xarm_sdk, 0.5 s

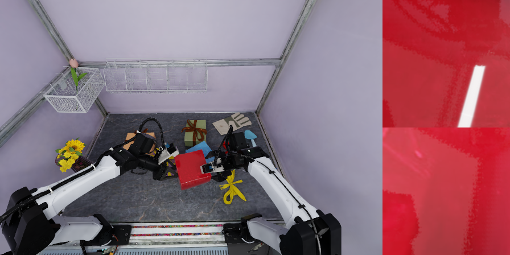R 233 -143 160, 14 67 -73, 89 23 39, 78. L 211 9 175, -5 -79 -61, -88 -26 40, 44. Camera -52 -64 791, 64 0 -77, -1 -100 -1
right.set_servo_cartesian([233.3, -142.8, 159.6, 152.0, -34.7, 121.2])
right.set_gripper_position(758)
left.set_servo_cartesian([210.8, 8.9, 175.0, 147.1, -43.0, -50.0])
left.set_gripper_position(427)

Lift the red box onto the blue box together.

right.set_servo_cartesian([278.8, -160.1, 166.3, 149.0, -40.3, 116.0])
right.set_gripper_position(755)
left.set_servo_cartesian([289.1, -37.3, 167.4, 146.9, -46.4, -63.3])
left.set_gripper_position(434)
